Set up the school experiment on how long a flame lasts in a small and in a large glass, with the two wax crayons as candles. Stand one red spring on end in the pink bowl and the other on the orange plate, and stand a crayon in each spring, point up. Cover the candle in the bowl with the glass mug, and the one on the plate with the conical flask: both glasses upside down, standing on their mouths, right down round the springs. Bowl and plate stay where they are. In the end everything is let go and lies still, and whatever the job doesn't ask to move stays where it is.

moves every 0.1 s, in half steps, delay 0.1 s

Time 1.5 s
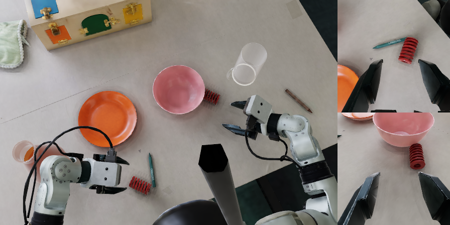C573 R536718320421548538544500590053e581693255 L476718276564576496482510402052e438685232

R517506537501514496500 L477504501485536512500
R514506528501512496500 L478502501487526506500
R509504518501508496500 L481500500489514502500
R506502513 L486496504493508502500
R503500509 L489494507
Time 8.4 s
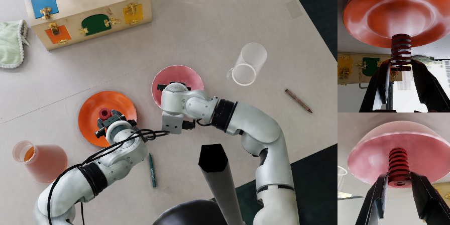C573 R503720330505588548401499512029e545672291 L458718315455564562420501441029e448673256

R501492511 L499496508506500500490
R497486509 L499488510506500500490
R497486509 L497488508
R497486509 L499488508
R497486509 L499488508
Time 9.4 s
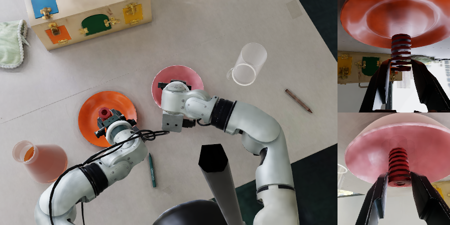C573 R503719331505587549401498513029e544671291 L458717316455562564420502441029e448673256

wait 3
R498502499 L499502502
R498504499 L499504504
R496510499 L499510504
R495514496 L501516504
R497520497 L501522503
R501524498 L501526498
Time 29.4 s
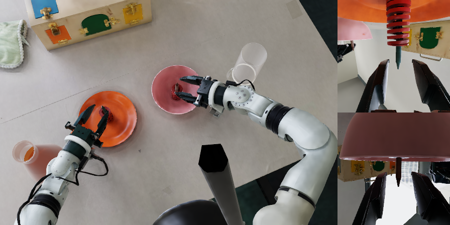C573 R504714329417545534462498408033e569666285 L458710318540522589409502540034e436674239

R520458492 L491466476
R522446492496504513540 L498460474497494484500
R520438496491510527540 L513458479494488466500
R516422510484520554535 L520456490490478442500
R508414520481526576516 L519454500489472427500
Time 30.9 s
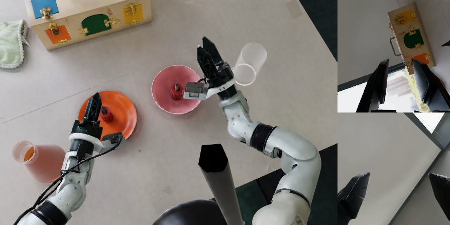C573 R514676344457447573485424436082e564684281 L459692320512516598476596488034e434670234

R566474531490544587500 L511492512481482426500
R561486525488542587500 L513492511481484426500
R559492520485542588500 L511492510483484427500e508532509
R558496515483540587500 L511492510483484425500e509534510
R560502510481540587500 L506486513484482427500
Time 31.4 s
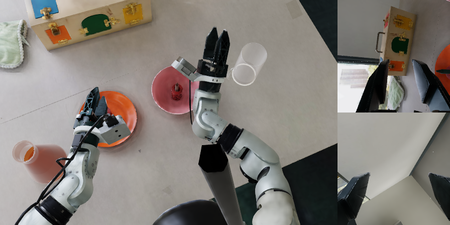C573 R528672351526451583524420445082e545692281 L461693322510527596538588472034e436675237

R555506506482540585500 L504486512483482427500
R547512503479538586500 L508492509481484426500
R547514499478536585500 L506494508481484426500
R544516494478534585500 L506492506481486426500
R539518492479532588500 L506492506481486424500
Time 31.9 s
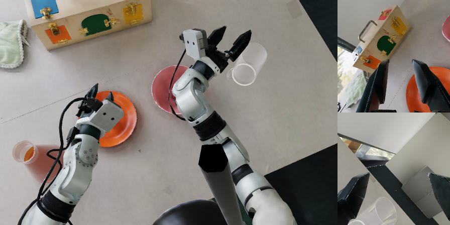C573 R540675352568498573557438446082e531685283 L464692324515535593581550468034e439680240

R535520489479530588500 L507492504481486424500
R534524486479528588500 L507492504481486424500
R529524482479528588500 L506492502481486426500
R523520482481526588500 L506494500479488425500
R520516484484524579500 L506496500483490433500
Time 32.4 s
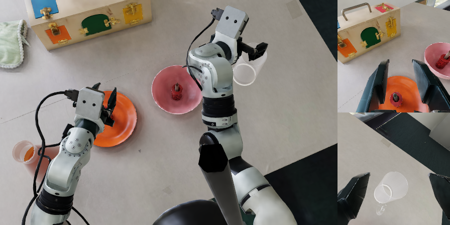C573 R549681350567552554573470438082e527674286 L466691325525538589596500473034e442685242

R518514483485520569500 L506496500484492440500e521524511
R510504489492514550500 L504496499489494456500e518520510
R506498494497508535500 L501494498491496470500
R503490499501504515500e497478501 L499498497496498486500
R504482501e494482498 L504500499498500493500
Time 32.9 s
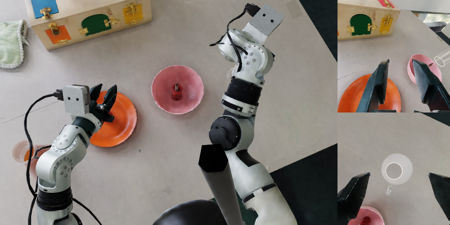C573 R551688346540583538572498431082e529665289 L467691325533537587591463481034e445688244

R506480502506502496500 L504498499
R508482503506502494500 L504500499
R504478506506500494500 L504498499
R504478506506500494500 L504498499
R504480506506500494500 L504498499
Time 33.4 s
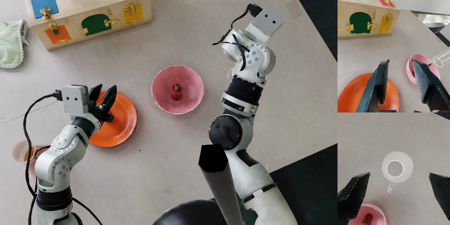C573 R552687346541583538571497430082e529664289 L467691325533537587591462481034e445688244

R503486503504500495500 L504498499
R504492501
R502496501
hold
hold
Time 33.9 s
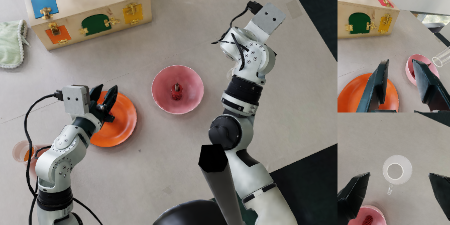C573 R552686346542581540571497430082e529664289 L467690325534536587590462481034e445688244

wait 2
R500508500
R501516503
R505532504
R506544506
R506556506
R505560510
R503556509
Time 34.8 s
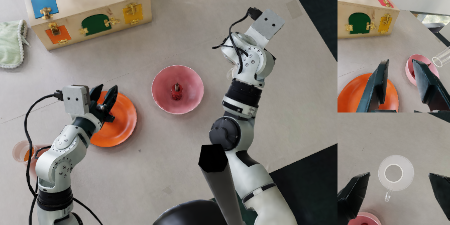C573 R555695347544581539571495430082e530669289 L467690325534536587590462481034e445689244

R503552509
R502544507
R500538506
R498528506
R499522504
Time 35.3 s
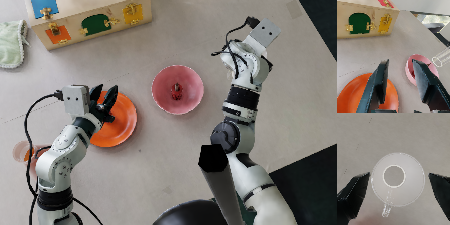C573 R556704348544581539571496430082e532674288 L467690325534536587590462481034e445689244

R499514502501502503460
R502508501501502503460
R503504499500502500460
R501506498500500500460
R501506498499500502460
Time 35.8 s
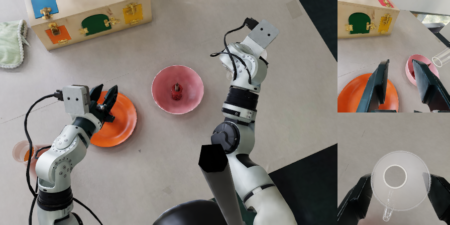C573 R555705349543581540571496430065e532675288 L467690325534536587590462481034e445689244

R501506498499500502460
R501506498
R500504500
R500506500
R498504499
R499504497
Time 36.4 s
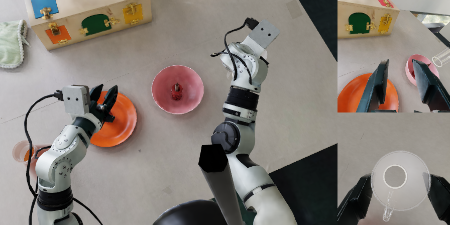C573 R556705349543581540571497429065e532675288 L467690325534536587590462481034e445689244

R499504497
R499504497
R498504499
R498504499
R498504499
R499496497 L502500501501500498500
R501486498498500499490 L504500499499500496500
R495464503504498506490 L514496503500504487540
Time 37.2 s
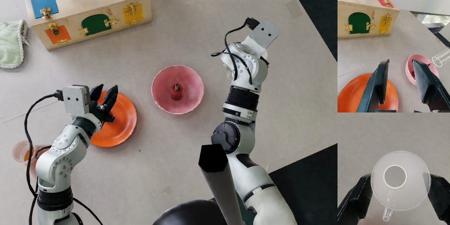C573 R555705349542581539571497430065e532675288 L468690325534536587590461481034e446689245

R492444512511496510490 L524494504500506481540
R476438534533490532490 L536492506498508470534
R461448552548482552490 L546486509498510461515
R449464557558474566490 L544486508498508461505
R445472551559468569490 L539484509498508463500
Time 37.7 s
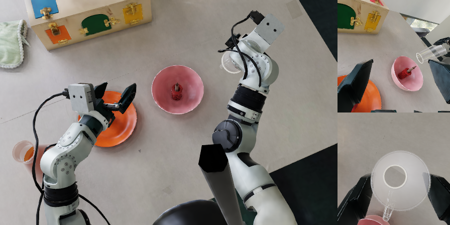C573 R549700355516580558574530440065e533676288 L476689326546528584578442477082e449691247

R447470537561466569490 L540486507499508466500
R444462528563464570490 L538488506496508467500
R447454512560464571490 L540486507496508467500
R448448497560462573490 L538488506494510468500
R450444479555462575490 L540486507496510467500
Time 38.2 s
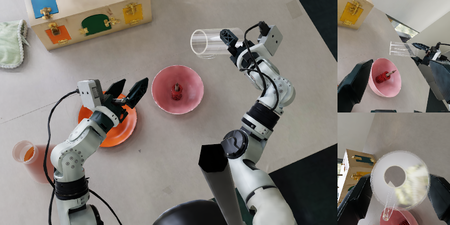C573 R537701359463547580555581478065e539687284 L484686327556517581559424475082e454694249

R453442465552462579490 L542484506496510467500
R455438451546462583490 L543484504496510467500
R458438442540462583490 L540486505494510466500
R467440440531464576490 L539486505493508470500
R471444442525466570490 L537486504494508473500
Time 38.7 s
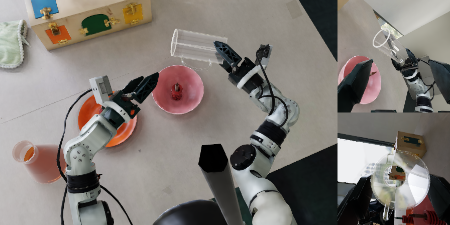C573 R527696351432498573508599510065e545696278 L492683328563506578539411475082e459695251

R479456455518474553490 L529488501496508480500
R489462469513484538490e515512488 L523492501496506486500e528504511
R495474484508492522490e511508491 L515492499498506493500e522502510
R500476494507496511490 L506496500
R504478501507500504490
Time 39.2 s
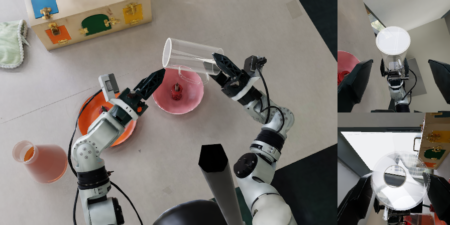C573 R522691343426472562476596515065e547699275 L496681329566499575525406477082e464696253

R505484504506502502490 L509502499
R505484504505502504490 L511500499
R506484502505502504490 L509500499
R504486501505502504490 L507500498
R504488501 L504502499
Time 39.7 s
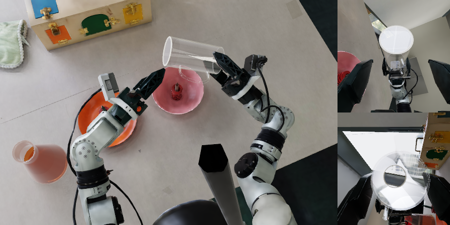C573 R522690343427470561475595517065e548699275 L496681329566501575527406477082e464696254

R502492501
R500496500
hold
hold
hold
